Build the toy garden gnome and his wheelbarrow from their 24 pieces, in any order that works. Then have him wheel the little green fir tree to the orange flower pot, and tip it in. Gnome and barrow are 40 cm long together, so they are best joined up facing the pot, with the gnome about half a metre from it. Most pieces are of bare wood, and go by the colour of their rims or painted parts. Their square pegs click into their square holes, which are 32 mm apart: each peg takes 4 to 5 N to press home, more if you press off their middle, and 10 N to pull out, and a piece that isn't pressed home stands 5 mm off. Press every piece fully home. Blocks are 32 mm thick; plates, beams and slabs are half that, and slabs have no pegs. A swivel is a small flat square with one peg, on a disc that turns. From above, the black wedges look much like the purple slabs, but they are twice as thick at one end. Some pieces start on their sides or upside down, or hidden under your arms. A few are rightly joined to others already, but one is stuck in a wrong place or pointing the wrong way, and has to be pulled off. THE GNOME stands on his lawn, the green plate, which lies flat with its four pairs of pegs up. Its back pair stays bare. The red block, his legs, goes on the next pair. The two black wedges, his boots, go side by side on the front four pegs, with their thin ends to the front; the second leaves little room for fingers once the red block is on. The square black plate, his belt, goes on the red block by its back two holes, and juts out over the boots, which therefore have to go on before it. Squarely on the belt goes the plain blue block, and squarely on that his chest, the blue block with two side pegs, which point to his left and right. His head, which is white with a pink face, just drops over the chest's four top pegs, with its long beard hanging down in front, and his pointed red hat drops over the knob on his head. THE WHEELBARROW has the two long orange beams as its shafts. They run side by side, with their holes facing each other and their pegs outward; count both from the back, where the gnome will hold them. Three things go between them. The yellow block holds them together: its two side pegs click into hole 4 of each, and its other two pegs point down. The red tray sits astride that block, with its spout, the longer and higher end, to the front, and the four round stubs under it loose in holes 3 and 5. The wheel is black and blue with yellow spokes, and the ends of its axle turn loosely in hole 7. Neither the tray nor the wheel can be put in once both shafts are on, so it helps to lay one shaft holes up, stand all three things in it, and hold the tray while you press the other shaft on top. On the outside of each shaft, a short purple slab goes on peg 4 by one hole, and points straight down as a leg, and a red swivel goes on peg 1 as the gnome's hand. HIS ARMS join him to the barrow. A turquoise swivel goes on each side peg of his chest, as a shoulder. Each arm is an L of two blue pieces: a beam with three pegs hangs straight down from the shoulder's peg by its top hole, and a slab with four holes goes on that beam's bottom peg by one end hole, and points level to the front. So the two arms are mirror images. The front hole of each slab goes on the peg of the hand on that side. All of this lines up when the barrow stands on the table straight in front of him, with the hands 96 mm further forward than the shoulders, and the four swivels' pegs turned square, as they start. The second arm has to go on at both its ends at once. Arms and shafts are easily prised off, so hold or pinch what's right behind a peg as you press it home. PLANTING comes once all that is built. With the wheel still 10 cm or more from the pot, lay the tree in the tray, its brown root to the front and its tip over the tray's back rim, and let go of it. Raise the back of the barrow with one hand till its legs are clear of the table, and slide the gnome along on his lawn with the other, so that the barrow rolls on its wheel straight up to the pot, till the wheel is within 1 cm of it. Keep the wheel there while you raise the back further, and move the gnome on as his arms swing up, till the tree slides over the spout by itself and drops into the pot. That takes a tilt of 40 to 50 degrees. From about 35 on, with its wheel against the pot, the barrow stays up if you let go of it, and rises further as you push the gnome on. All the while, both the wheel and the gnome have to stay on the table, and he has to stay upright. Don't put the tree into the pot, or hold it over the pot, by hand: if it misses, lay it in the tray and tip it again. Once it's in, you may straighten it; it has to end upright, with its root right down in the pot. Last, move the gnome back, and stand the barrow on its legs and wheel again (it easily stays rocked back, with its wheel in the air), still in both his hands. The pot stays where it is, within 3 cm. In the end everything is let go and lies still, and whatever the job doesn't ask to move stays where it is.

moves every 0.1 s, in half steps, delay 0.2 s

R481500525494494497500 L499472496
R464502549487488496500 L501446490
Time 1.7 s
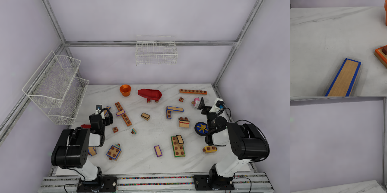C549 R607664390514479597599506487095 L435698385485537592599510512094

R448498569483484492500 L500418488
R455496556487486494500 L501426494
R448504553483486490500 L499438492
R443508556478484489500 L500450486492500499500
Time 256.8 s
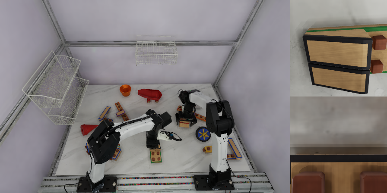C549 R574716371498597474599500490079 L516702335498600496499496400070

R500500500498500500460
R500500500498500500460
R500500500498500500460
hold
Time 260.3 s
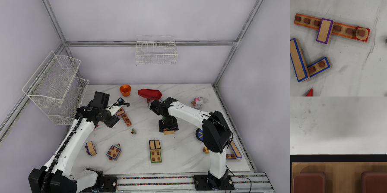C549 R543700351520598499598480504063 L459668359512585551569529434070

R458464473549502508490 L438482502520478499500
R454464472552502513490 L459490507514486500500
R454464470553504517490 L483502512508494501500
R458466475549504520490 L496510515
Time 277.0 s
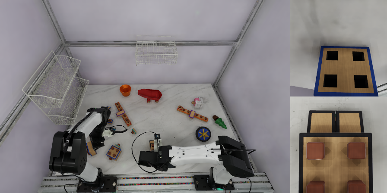C549 R525704320501588548600495507087 L430700333459589480546501411087

R492484501503500506500 L493500477484500504500
R492484501503500508500 L493500477484500504500
R492484501503500508500 L493500477484502504500
R492484499503500506500 L495498478486502504500
R492488499 L495496480488502504500
R492488501 L496496484490500503500
R492488501 L498498484490500503500
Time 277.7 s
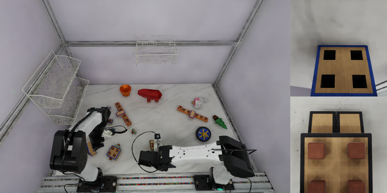C549 R524704320501588548600495507087 L429700332458588477546499411087

R494490501 L498498486492500503500
R494490501 L498496486492502503500
R494490501 L498496486492502501500
R494490501 L498496486492500501500
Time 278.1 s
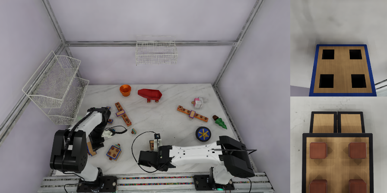C549 R524703320501588548600496507087 L429701332458588477546498411087

R494490501 L498496486492500501500
R494490501 L498496486492500501500
R496492501 L498496486492500501500
R496492501 L498496486492500501500
R498494502 L498496486492500501500
R498494502 L499496490
R498494502 L499498494
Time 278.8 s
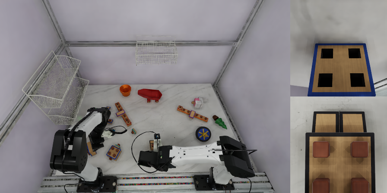C549 R524703320500587548600496507087 L429700331458587476546497411087

R498494502
R498494502
R498496502
R500496502
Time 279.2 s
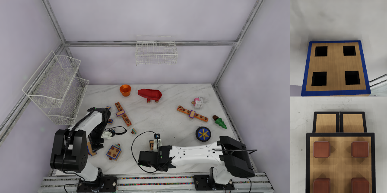C549 R524703320500587548600497507087 L429700330458587473546495411087

R500496502 L492518497
L487534496502500502500
L485542494
L488544500
L489538507506502501500
L489534507506502501500
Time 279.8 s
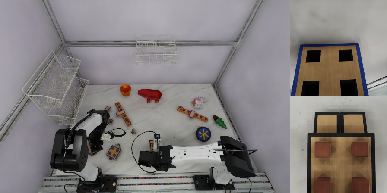C549 R523702320499587549600497507087 L427704328458586471547494412087

L491530507506502501500
L495522509
L495520507
L495520507
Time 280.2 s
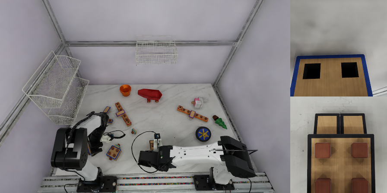C549 R523702320499587549600497507087 L426708327457586472547494412087

L494524503
L494524503
L494520503
L497514504
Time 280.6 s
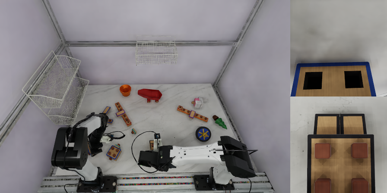C549 R523702320499587549600497507087 L425711327457586472547495412087

L499508506
L499508504
L498506502
L498506502
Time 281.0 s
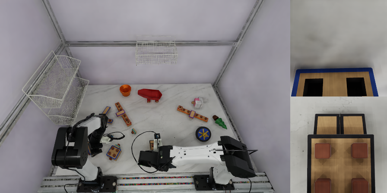C549 R523702320499587549600497507087 L425712327457586473547495412087

L500506502
L500506502
L500506502
L500506502
L500506502
L500506500
L500504500
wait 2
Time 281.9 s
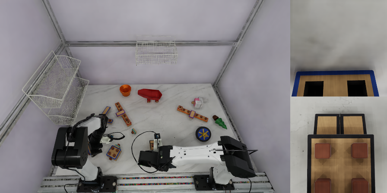C549 R523702320499587549600497507087 L425712327457586473547496412087

hold
L500500502500500500460
L500500500500500500460
L500500500500500500460
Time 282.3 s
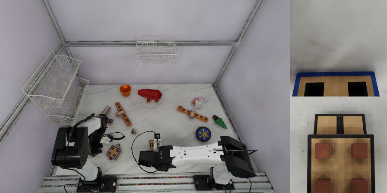C549 R523702320499587549600497507087 L425713328457586474547496412077

L500500500500500500460
L500500500498500500460
L500500500498500500460
hold
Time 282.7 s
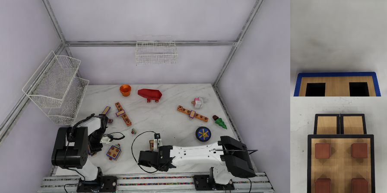C549 R523702320499587549600497507087 L425713328457586474547497412063

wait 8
R500474512504500512500 L500488500
R499444524509502525500 L500476500
R502438528510502527500 L500472500
R500432534514502532500 L509442507506496497490
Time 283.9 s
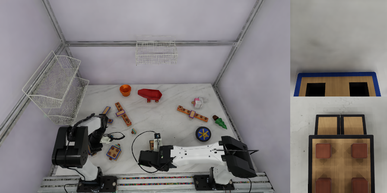C549 R523700320497587550600500507087 L425713328457586473547496412063

R499436540518502534500 L518414512509492495490
R504438544521502538500 L540408525518482486490
R502432546524502543500 L560420529523472479490
R494452535518500530500 L554452509514476480490
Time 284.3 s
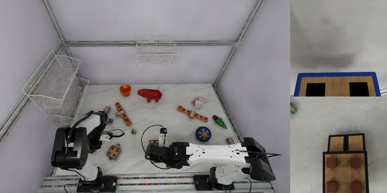C549 R524688324482581555598518505087 L425705330458587474548497412063

R494456535520500532500 L561468506513470476490
R497456537522502533500 L570470513515466472490
R509454541527504541500 L586468529518460467490
R512442543530506547500 L596468538520456465490
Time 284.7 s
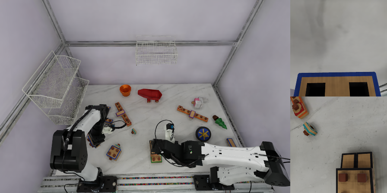C549 R526680328469572562593535506087 L432698335468592477557500418063

R511446541532508546500 L599474534514454464490
R511450541532508546500 L601476529511452462490
R502462532525506535500 L577480518508464469490
R496470533522504529500 L579478518506464469490
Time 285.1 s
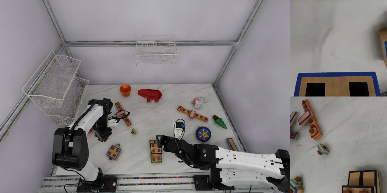C549 R531675333459556572585553507087 L444695341484597482570499429063

R490476534519504526500 L585474521504462467490
R491484527517502520500 L575476521504468471490
R481492537514500516500 L581474522504466467490
R470492546512500515500 L587472521502464466490
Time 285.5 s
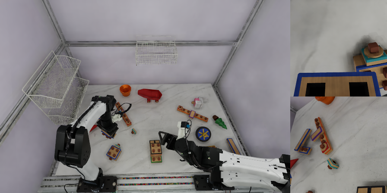C549 R533674337455545577578562509087 L455693345498599483580491441063

R469496542510498513500 L577474520502470469490
R473496524507494509500 L585472521500470468490
R477488509507490509500 L592470522497466464490
R480488505505492507500 L581470522500472468490
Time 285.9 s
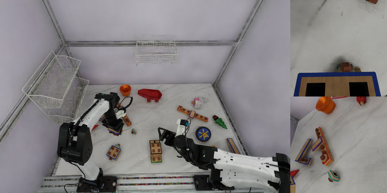C549 R532675342457540581576565508087 L465691347512598483586482453063

R484494504505492505500 L587468521497470464490
R486498504502494504500 L596466522495466462490
R486498504502494504500 L584468524496472466490
R488498504502494502500 L592464522493472465490
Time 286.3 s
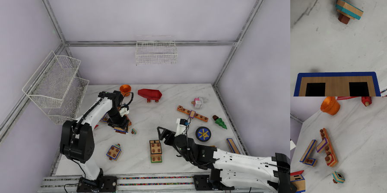C549 R531674343455538581574567510087 L474689349524595483589471465063

R486498504502494502500 L598460522489470461490
R486498504502494502500 L585462519493474465490
R488498504502494502500 L591460517489474463490
R488498504502494502500 L597458514485472460490
